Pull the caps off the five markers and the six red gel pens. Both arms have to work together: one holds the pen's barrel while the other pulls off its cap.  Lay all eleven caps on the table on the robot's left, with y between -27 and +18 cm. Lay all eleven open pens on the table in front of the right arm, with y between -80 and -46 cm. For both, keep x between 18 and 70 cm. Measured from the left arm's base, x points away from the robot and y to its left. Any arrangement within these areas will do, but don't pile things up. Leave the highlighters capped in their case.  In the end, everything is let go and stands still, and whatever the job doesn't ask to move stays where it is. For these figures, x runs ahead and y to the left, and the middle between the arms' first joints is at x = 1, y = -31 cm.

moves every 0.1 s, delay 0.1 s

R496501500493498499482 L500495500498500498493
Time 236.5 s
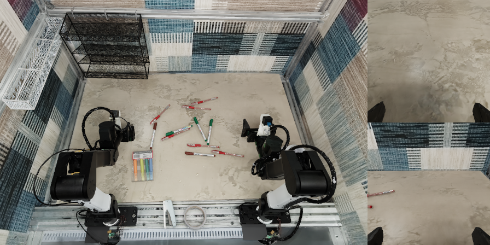C560 R581716378495513599600503505094 L429732380502553585600501497094

R492503500486496499482 L500490500495500496493
R482504500472493497472 L503477500491500491489
R473509501459489494481 L506461503489501486492
R465524496445486491471 L515458500486501482489
R465542488435486488481 L524468493481501481492
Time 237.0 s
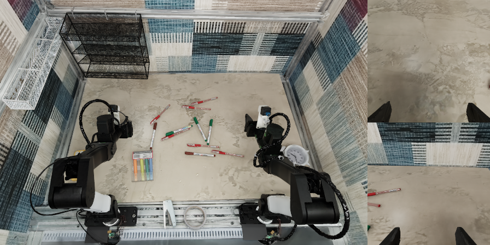C560 R577709381490529595600502510054 L430725382506559581600494497079

R464552478428485485477 L537487485476503479489
R463550472425485483486 L543498481474504479492
R466544467426485480492 L548502481475505479489
R469537463428486477500 L547504483476505479492
R473532459436488477500 L547506485477505479489
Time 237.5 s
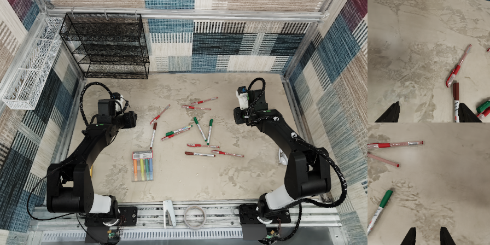C560 R561717387484584552596501526027 L443716381523572565596472496061

R478527455444489478500 L548504486478505479492
R482520454460493484500 L549502488480506479489
R484513459473497489500 L549499489481507479492
R482507467484499492500 L549498490482508479494
R477505480490501495500 L549496491482509479500
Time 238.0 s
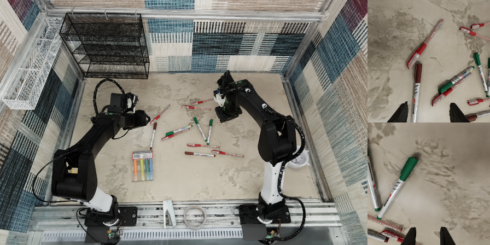C560 R548725380497600505592501538027 L460718377544578544587451499044

R473507488493502496500 L549495490483510479500
R472509492494502497500 L550494490483511479500
R473509492495503497500 L549494489484512479500
R473509492496503497500 L549493490485513478500
R476507492496502497500 L544492490485513478500
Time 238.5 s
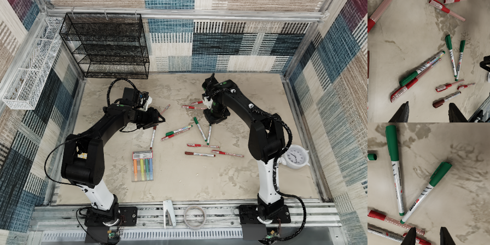C560 R535727379498600502592501539027 L478719376565572522574433500043

R479507493496502497500 L539491490486514478500
R487505494496502497500 L529490492488512481500
R493505493496502496500 L522490492491510484500
R499504493496502496500 L514490492494507489500
R501503493496502496500 L510490493496505492500
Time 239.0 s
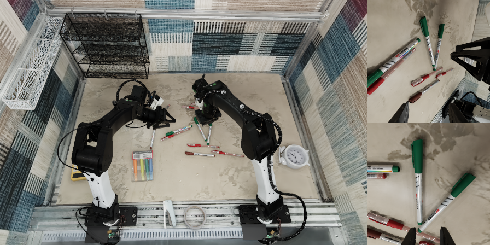C560 R527729379498600502592501538027 L489719374580560505560420502043

R502503493496501497500 L507491494498504494500
R503503493496501497500 L506493496498504496500
R502503493496501497500 L505494496499503496500
R502503493496501497500 L505495497499503497500
R502503494496500497500 L504496496499502497500
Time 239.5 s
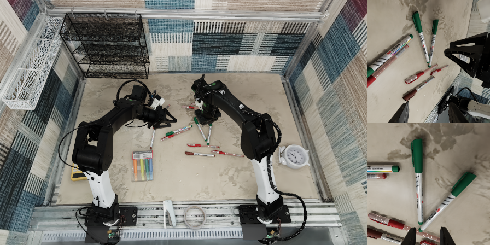C560 R527729379499600501593501537027 L490717374582557502557418502043

R502502495497500498500 L503498497
R501501497 L501499499
hold
hold
hold
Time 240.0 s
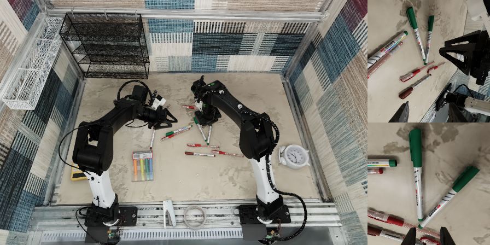C560 R528729377501600497593500537027 L491717373584555500555416502043

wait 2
R496509498
R493518495501499500500
R491536494
R491550493
R494543499
R495533505503500502500
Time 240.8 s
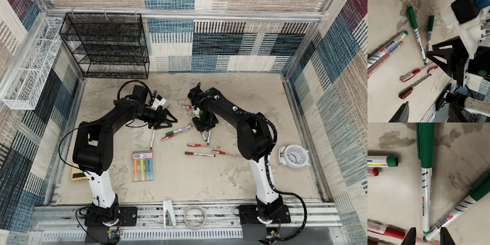C560 R526739373503600496592499539027 L491717373584555500555416502043

R496520507504500502500
R498513506504500502500
R499511503
R501510501
R501509500
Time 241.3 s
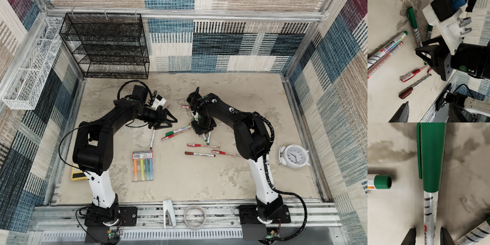C560 R525745375501600498592499539027 L491717373584555500555416502043

R502508499
R502508499
R502509499
R502509499
R502508499
R502509499
R502509499
R502505499500500500474
R502502499500500500474
R503502499500500499491
R503502499500500499492
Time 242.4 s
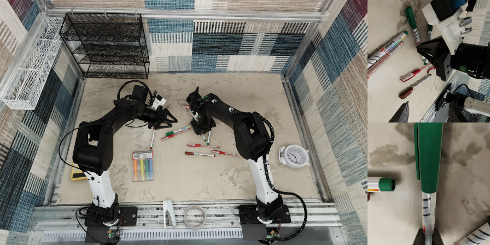C560 R524745375501600499592500539009 L491717373584555500555416502043

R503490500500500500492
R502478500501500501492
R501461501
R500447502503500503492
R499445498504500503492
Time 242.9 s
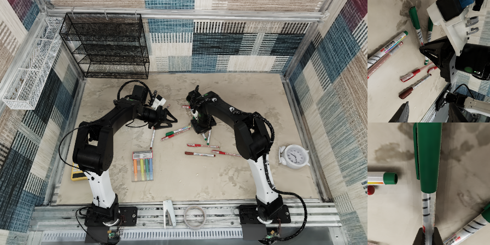C560 R524741375501600499592499539004 L491717373584555500555416502043

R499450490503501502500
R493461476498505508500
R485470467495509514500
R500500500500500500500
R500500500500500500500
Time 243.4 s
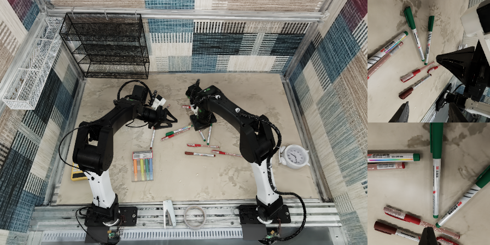C560 R522729371497600498593504535000 L491717373584555500555417502043

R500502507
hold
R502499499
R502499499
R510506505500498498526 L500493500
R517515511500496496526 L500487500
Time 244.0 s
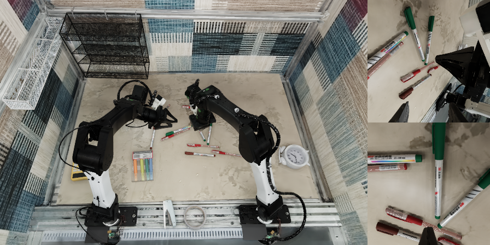C560 R521730372497600499593503535004 L491717373583555500555417502043

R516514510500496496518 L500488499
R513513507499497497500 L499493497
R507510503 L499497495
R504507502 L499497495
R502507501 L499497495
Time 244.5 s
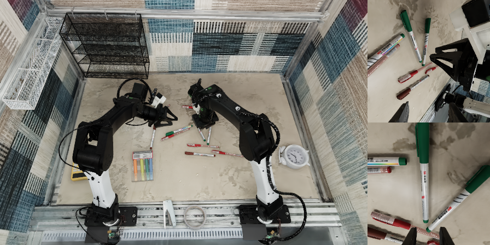C560 R525732375500600499593501537025 L491714374584555500555416501043

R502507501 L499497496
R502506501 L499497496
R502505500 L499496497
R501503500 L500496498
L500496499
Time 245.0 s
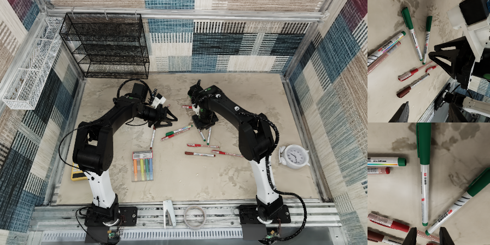C560 R525733374500600498592500539025 L491715373583555499555417503043

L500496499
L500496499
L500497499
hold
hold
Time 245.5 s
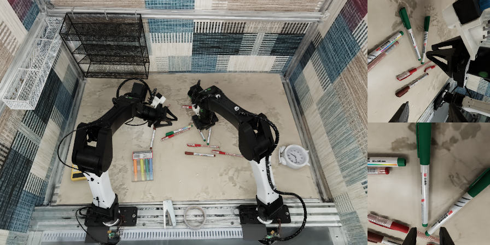C560 R525734374500600498592500539025 L491713373583555500555417502043

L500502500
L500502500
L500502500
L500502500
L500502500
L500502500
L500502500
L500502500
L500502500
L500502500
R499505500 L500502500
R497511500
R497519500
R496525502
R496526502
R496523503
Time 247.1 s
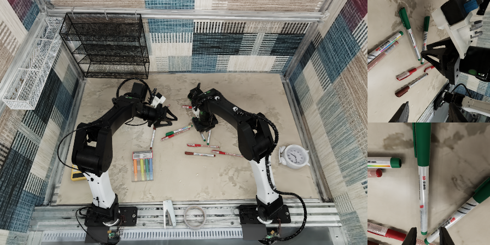C560 R525739374501600497592500539025 L491713373584555500555417502043

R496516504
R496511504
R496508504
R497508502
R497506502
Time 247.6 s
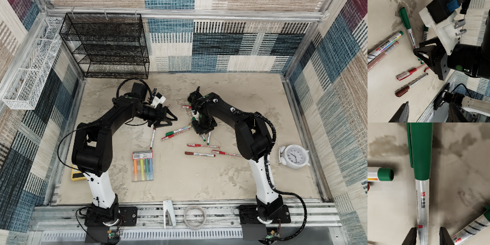C560 R525744374501600498592500539025 L491713373583555500555417502043

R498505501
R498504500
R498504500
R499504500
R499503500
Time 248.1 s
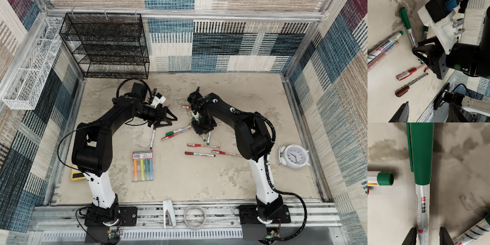C560 R525745375500600498592500539025 L491713373583555500555417502043

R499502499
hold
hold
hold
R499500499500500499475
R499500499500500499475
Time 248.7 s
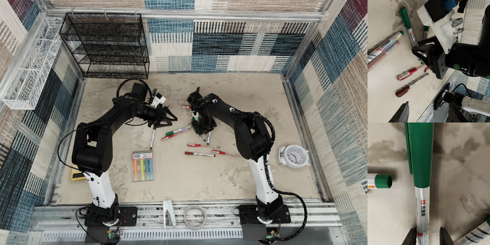C560 R525745375501600498592500539018 L491713373583555500555417502043

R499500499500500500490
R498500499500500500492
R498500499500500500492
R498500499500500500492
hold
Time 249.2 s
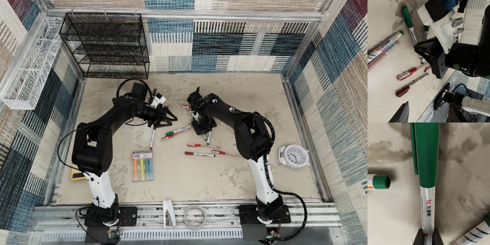C560 R525745375501600499592499538009 L491713373583555500555417502043

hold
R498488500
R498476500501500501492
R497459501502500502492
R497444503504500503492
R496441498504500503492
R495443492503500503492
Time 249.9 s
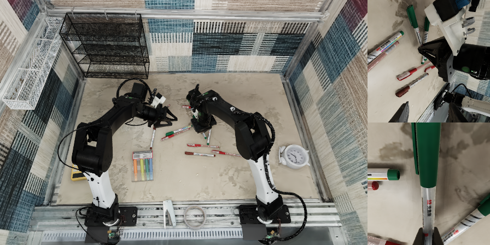C560 R524739375501600499592499538009 L491713373583555500555417502043

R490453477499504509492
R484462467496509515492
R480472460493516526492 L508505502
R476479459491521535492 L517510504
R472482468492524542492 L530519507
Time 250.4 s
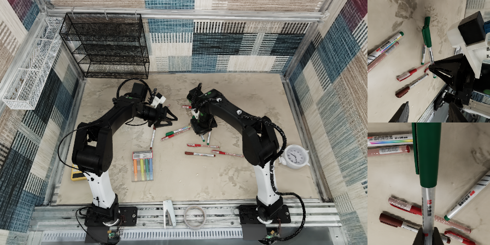C560 R521731364490599493595511529009 L491714373584555500555416502043

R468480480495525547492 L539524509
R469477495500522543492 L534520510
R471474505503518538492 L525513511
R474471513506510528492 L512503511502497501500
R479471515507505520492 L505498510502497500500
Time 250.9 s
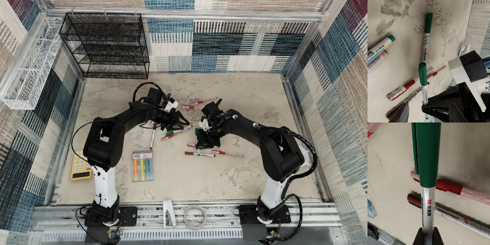C560 R517734351452587490588548499009 L504723373583555496556417503043

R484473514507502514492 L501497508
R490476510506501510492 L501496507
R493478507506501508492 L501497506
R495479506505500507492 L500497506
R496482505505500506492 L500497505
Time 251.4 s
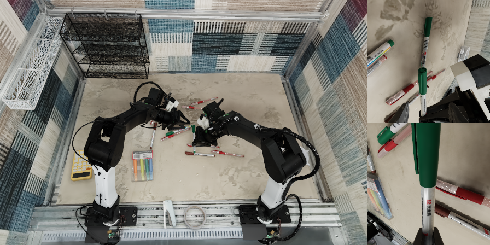C560 R513731353443582495582557498009 L505723374583555498556417503043

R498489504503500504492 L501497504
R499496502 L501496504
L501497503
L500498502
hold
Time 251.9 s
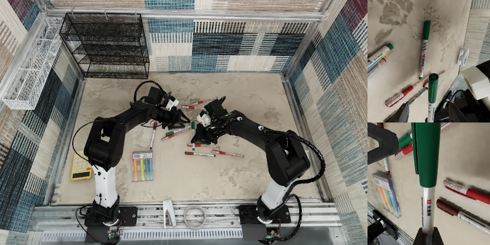C560 R512727355439579498579561500009 L505722375583556499556417503043

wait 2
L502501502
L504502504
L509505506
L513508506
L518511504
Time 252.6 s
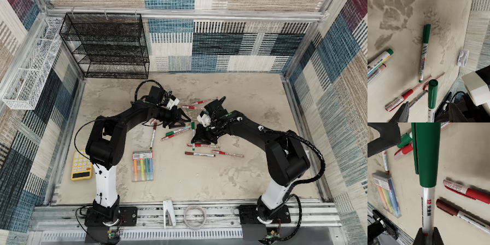C560 R512727354439580498580561499009 L506723377583556500556417503043

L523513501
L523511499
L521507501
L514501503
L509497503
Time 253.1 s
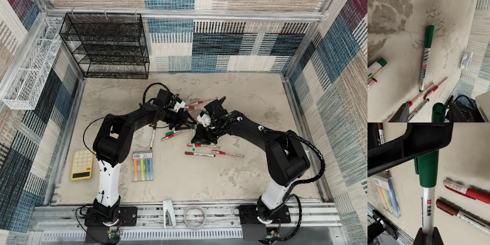C560 R512727354439580498580561499009 L513729377583556498556417504043

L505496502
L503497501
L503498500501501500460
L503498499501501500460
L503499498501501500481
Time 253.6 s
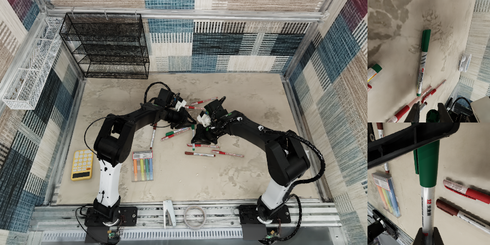C560 R512727354439580498580561500009 L514728378583556500556417503016

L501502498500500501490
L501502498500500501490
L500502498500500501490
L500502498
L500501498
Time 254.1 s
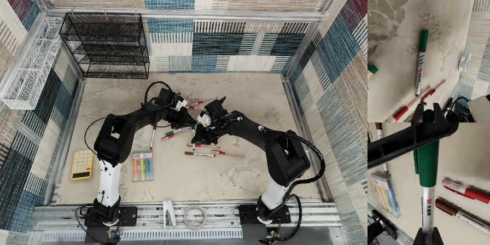C560 R512727354440580498580560499009 L515727378583556500556417502011

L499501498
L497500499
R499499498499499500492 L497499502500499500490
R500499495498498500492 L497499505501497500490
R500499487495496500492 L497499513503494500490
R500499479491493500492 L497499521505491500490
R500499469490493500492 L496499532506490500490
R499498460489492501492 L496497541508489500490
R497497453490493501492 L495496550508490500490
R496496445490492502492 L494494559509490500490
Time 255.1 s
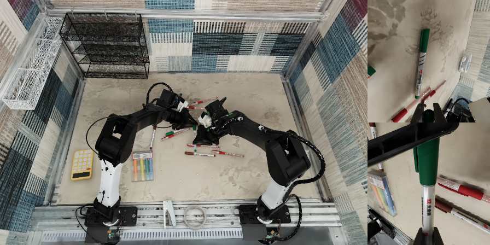C560 R514728351442581495581558499009 L516729380582557502557418504011

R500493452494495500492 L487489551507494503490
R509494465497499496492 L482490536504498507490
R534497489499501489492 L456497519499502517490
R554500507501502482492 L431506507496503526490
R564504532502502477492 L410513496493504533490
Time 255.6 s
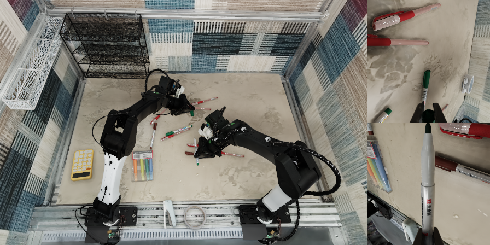C560 R517727338445583487583555500009 L511725398577563513563423500011

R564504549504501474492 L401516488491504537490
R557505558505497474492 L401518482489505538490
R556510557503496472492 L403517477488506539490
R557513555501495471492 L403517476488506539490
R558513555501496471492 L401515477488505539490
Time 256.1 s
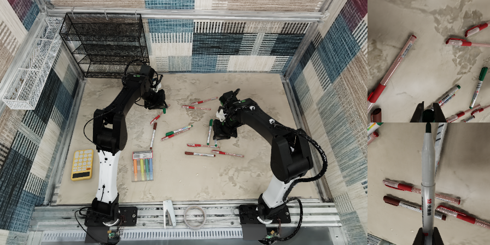C560 R538727362468595497595531497009 L476727400544589510590456502011

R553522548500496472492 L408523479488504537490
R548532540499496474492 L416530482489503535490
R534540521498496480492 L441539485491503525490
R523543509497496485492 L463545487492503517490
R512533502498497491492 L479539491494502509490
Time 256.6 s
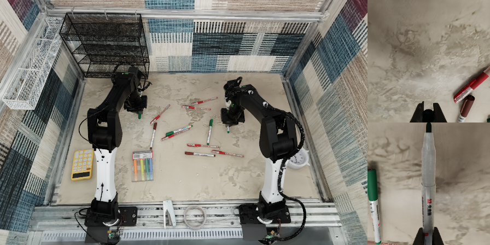C560 R555737380495600499600505498009 L448735396506600501600494502011

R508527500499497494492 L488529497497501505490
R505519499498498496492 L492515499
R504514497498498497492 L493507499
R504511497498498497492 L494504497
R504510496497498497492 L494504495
